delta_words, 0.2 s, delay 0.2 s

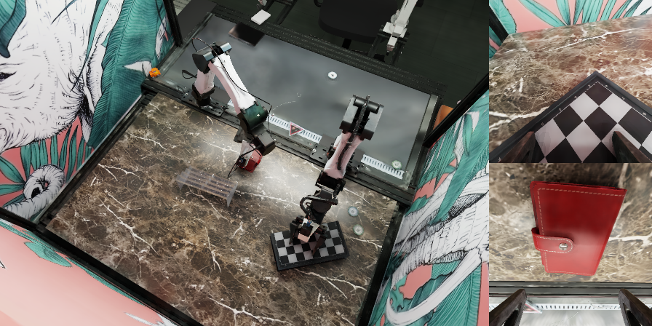R 32 1086 631, 7 98 19, -90 -2 44, 92. L 189 1092 243, -36 49 -80, -87 12 47, 78. Camera 1150, 0 89 45, 100 1 0

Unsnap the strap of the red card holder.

R right 13 down 2 away 20 tipnear 21 ccw 34 tipleft 15 close 13 L left 55 up 39 away 120 tipaway 8 cw 22 tipright 20 close 42
